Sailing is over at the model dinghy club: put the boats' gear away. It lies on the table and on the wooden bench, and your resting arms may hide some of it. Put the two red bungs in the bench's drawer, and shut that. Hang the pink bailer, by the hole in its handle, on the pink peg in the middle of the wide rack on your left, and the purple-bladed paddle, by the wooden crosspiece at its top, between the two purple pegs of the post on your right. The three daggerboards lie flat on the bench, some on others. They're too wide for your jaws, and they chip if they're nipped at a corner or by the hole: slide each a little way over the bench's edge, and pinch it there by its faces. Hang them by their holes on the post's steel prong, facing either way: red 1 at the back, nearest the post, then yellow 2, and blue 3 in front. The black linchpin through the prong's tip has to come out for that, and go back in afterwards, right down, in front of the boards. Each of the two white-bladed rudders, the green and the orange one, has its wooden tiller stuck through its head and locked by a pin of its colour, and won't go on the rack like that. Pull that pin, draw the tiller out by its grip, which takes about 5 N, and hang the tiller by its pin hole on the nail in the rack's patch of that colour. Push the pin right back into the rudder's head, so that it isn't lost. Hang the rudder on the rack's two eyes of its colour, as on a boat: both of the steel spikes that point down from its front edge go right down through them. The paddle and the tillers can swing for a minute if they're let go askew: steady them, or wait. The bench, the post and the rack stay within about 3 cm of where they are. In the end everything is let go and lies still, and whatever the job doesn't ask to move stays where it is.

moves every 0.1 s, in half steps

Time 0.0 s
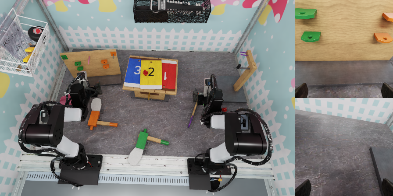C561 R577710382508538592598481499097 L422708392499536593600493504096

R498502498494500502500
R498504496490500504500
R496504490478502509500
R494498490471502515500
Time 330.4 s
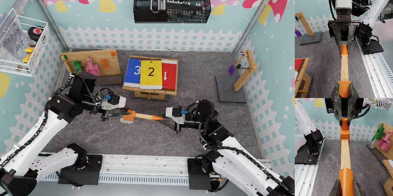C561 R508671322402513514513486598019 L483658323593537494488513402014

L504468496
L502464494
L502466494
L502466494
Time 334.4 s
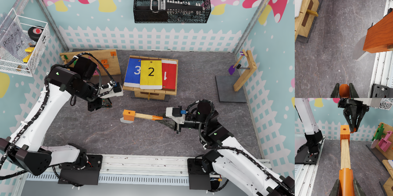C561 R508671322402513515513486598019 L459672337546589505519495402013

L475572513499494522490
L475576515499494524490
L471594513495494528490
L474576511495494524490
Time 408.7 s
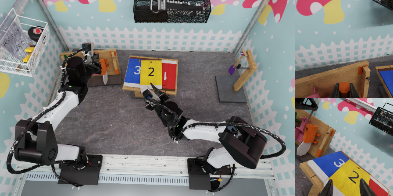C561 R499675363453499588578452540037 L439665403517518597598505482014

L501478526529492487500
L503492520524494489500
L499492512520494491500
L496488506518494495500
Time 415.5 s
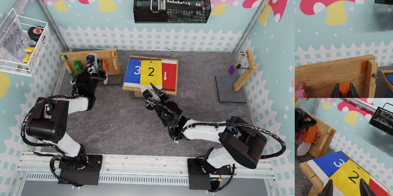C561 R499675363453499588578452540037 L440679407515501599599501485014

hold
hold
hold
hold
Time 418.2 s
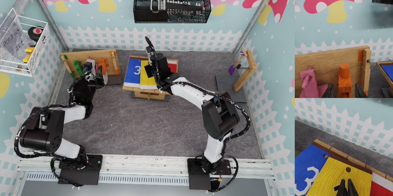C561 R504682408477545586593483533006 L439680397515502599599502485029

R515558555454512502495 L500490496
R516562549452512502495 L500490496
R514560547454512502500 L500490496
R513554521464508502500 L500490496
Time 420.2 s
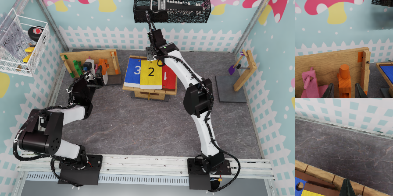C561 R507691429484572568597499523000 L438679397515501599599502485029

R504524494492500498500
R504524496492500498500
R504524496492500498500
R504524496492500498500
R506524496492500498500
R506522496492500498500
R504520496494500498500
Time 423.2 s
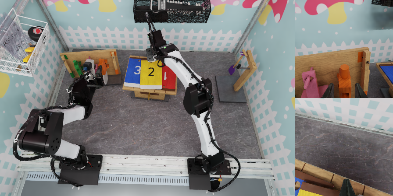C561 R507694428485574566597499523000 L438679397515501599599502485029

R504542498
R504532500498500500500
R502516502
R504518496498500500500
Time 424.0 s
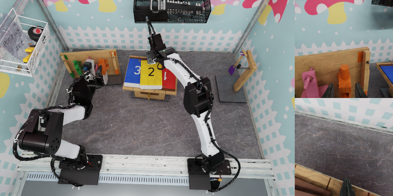C561 R507699429485573567597500523000 L438679397515501599599502484029

R509532482488500495500
R509532480488500495500
R509532480488500495500
R509532480488500495500
R509532480488500495500
R509532480488500495500
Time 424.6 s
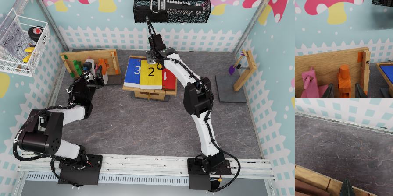C561 R507699429484573567597500523000 L438679397515501599599502484029

R509532480488500495500
R509530480488500495500
R507528482488500495500
R507528482488500495500
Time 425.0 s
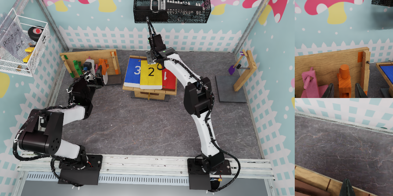C561 R507699429484572567597500522000 L438679397515501599599502484029

R507530478486498495500
R505530476486498493500
R502534466482498493500
R500536458480498493500
R502538450478498491500
R501540440474496491500
R499538434471496489500
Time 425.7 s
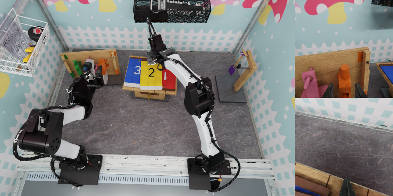C561 R508699428485573566598501522000 L438679397515501599599502484029

R497538428471496489500
R495538424471496489500
R492536422471496489500
R490536422471496489500
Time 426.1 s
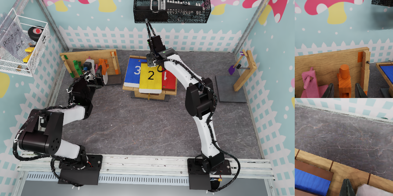C561 R508699422486577563598501521000 L438679397515501599599502484029

R491534424471496489500
R493534424471494489500
R493534424471494489500
R493534428473494489500
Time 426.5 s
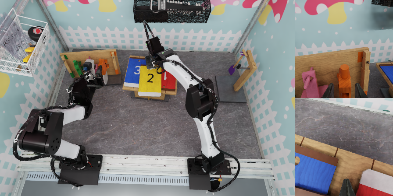C561 R507699417487580559598500521000 L438679397515501599599502484029

R493534432474494491500
R493532440476496491500
R495532444478496491500
R496534450478494493500
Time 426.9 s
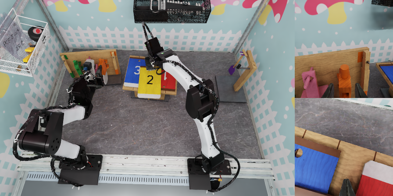C561 R507699415488581557598500521000 L438679397515501599599502484029

R496532452480494493500
R496532454480494493500
R496532454480494493500
R496530460482494493500
R496528462482494493500
R497522472486494493500
R497516480488496495500
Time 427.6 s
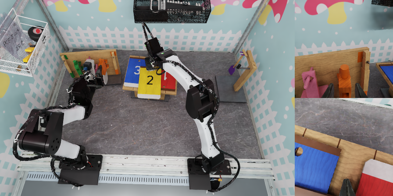C561 R507699414488582556598500521000 L438679397515501599599501484029

R497510486490496494500
R498506496494496496500
R496504502
R494504506
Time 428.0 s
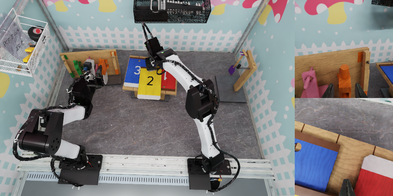C561 R507699413489583554598499521000 L438679397515501599599501484029

R494504506
R492504506
R492504504
R492504504
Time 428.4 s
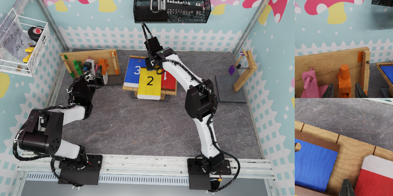C561 R507699413489584553598499521000 L438679397515501599599501484029

R492504504
R492504504
R492504504
R492504504
R492504504
R492504504
R492504504
R492504504
R492504504
R494502504
R496502502
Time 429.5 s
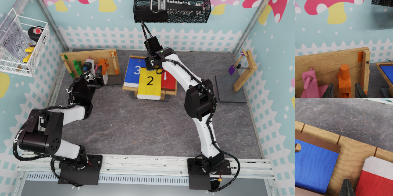C561 R507699413489584553598499522000 L438679397515501599599501484029

R498502504
R496502502
R496502502
R496502502
R496502502
R496502502
R496502502
R496502502
R496502502
R496502502
R498500506502500502500 L508502494500500494500
R500496510 L513506487499500488500
R503488516508502502500 L533512468497500476500
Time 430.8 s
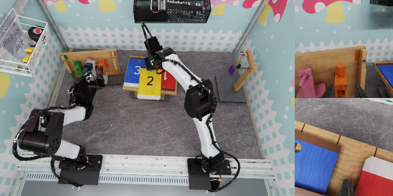C561 R507699414489584553598499522000 L441680395517502599599499483029

R503478522512500503500 L542516456496496464500
R503464524518502505500 L550514446496494456500
R503450526524502507500 L547512444496490450500
R503448524524502507500 L524506461498488458500
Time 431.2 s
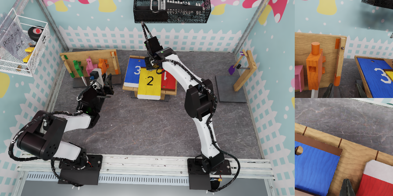C561 R506699415488583555597499523000 L452684386520503598596480481029

R507432520528502507500 L522506463498486456500
R507418520532504507500 L526508459496486454500
R509414518532504507500 L522510465496488460500
R525404515536508506514 L528518461494488460500
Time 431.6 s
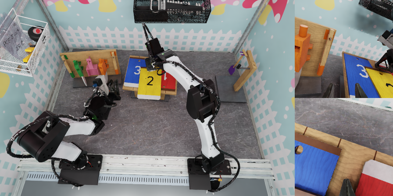C561 R507699414487581558597498524002 L460685378519501598591461483029

R539394512542510508506 L528522461494486456500
R537394514540510508500 L523524467492488464500
R557394515542514508500 L523526467492488464500
R571400513544518508506 L519522467492486462500
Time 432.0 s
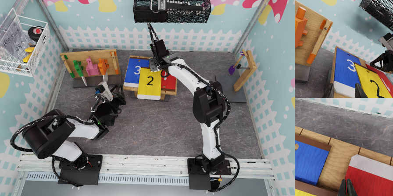C561 R513695412488576564598497521004 L466687372517500598582445486029

R582410502542520506506 L524526465492486462500
R586406504544520504509 L528530461490490464500
R584400508548520506506 L522528465492486464500
R588404504548522504500 L524528463492488464500
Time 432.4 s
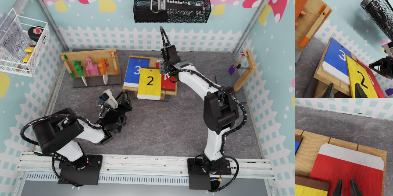C561 R527694408495570571599494513013 L474690364517501599571430488029

R562410509542518504500 L513522477495488474500
R562410509542518504506 L515516479495488472500
R568410505544518504506 L523514477495488468500
R588416494542520504500 L539520466494490466500
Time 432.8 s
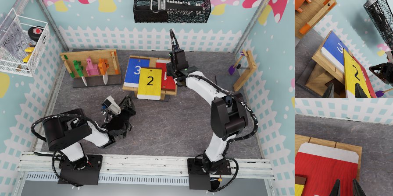C561 R537692406500564577600493506018 L478692359515501599560420491029

R572414503540518504500 L527520477495492474500
R570410505542516504506 L521520479495490474500
R570414501542516502506 L523520475495490472500
R586420488542518502500 L537526466495490468500
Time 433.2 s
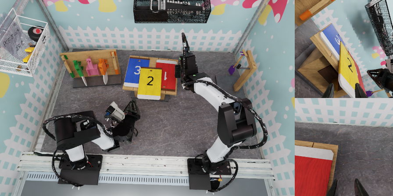C561 R548690404506558581600492499024 L484694354514500599547412494029

R568418497538516502500 L529524475495492478500
R568414499540516502506 L525522477495490476500
R570414497542516500506 L525522475495490474500
R585422486542520500500 L537530466495492470500
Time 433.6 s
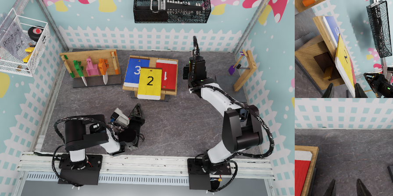C561 R559688401512552585599492492029 L490695348513500599533406496029

R570422493538516500500 L529528473495494480500
R566416493540516500500 L524524491495492480500
R570416491542516500500 L522518503495492478500
R585420482542518500500 L534520506495492474500
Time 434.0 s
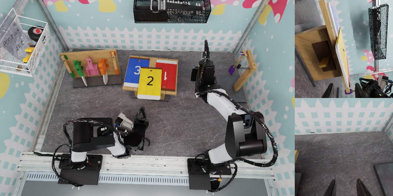C561 R570687398519546587598491483029 L494696346511500599518402498029

R568422489538514500500 L526524505495496484500
R562418491540512498505 L523522519496496490508
R564418489542512498505 L520520535496498492508
R577422480544514498500 L526516549496498490505
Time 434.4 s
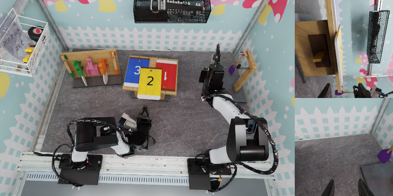C561 R582686396526539588597492475033 L498695348509499600504400499036

R563422485540512498500 L522520541496500496500
R559418487540510496500 L519526531494502502500
R561416487542510496500 L517528523494502506500
R571420481542512494500 L515526525496502508500
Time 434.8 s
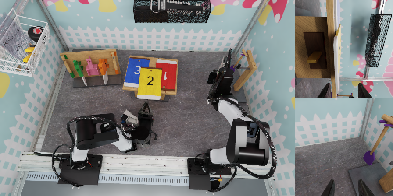C561 R593684393533532589594494468033 L500694352508499600497400499036

R561422481538510494500 L513524523496502508500
R545420486538508494500 L511526518496502510500
R536420488538506494500 L509526512497502512500
R535424486536506494500 L508524510497502512500
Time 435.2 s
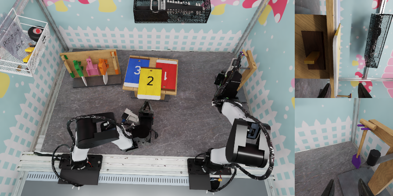C561 R602683391538527589592496462033 L500694354509499600495400500036

R535426486534506494500 L506526510497500512500
R528428489532504495500 L506526510497500512500
R522430491530504493500 L506524510497500512500
R516436491526504493500 L506524510497500514500
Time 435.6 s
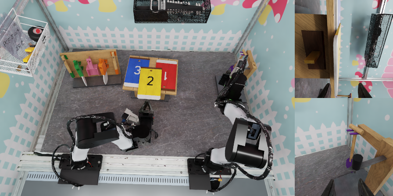C561 R606681390540522589591497460033 L500694354509499600495400500036

R514438491526504493500 L506524510497500514500
R516442489524504495500 L506524510497500512500
R520442489524504495500 L506522510497500512500
R518444489524504495500 L506522510497500512500
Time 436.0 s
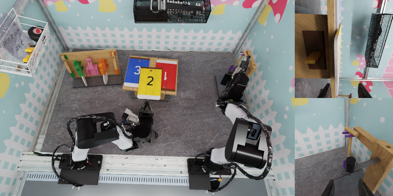C561 R609680389541520589591498458033 L500694354509500600496400500036

R512444491524502495500 L506522510497500512500
R506446494522502493500 L506522510499500512500
R504448494522502493500 L506520510499500512500
R502450494520502495500 L506520510499500512500
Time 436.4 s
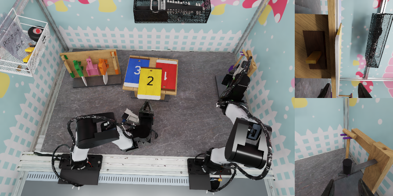C561 R609679389542519589591498458033 L500695354509500600496400500036

R502450494520502495500 L506520510499500512500
R502452494520502495500 L504520510499500512500
R502452494520502495500 L506520510499500512500
R502452494520502495500 L506520510499500512500
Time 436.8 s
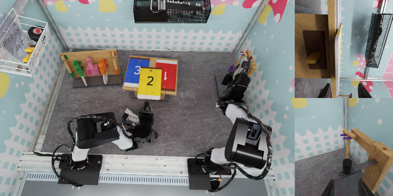C561 R609679389542519589591498458033 L500695354509500600496400500036

R502452494520502495500 L504520510499500512500
R502452494520502495500 L506520510497500512500
R502452494518502495500 L504520510497500512500
R502452494518502495500 L506520510497500512500
R502452494518502495500 L504518510499500512500
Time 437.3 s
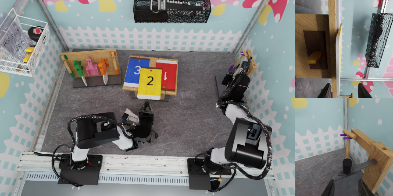C561 R609679389542519589591498458033 L500695354509500600496400500036

R502452494518502495500 L504518510499500512500
R502452494518502495500 L504518510499500512500
R502452494518502495500 L504518510499500512500
R502454494518502495500 L504518510499500512500
R502460494516502495500 L504518510499500512500
